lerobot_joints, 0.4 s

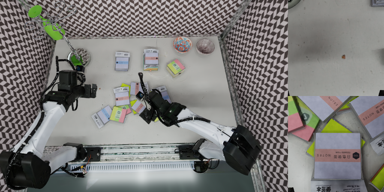R joints 49 81 46 -23 -1 -3, 223 -44 87, 33 41 -85, 78 -62 1, 94. L joints -7 73 52 -35 0 0, 327 265 135, 54 -7 -84, -13 -99 0, 94. Camera 3 -25 891, 34 0 -94, -2 -100 0
{"right_j1.pos": 48.9, "right_j2.pos": 80.6, "right_j3.pos": 46.5, "right_j4.pos": -23.1, "right_j5.pos": -1.0, "right_j6.pos": -3.0, "right_grip.pos": 99, "left_j1.pos": -7.3, "left_j2.pos": 73.0, "left_j3.pos": 51.9, "left_j4.pos": -34.6, "left_j5.pos": -0.4, "left_j6.pos": 0.3, "left_grip.pos": 99}

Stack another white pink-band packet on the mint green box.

{"right_j1.pos": 48.9, "right_j2.pos": 93.4, "right_j3.pos": 47.7, "right_j4.pos": -11.0, "right_j5.pos": -1.3, "right_j6.pos": -2.8, "right_grip.pos": 100, "left_j1.pos": -7.3, "left_j2.pos": 72.9, "left_j3.pos": 52.2, "left_j4.pos": -34.6, "left_j5.pos": -0.5, "left_j6.pos": 0.3, "left_grip.pos": 100}
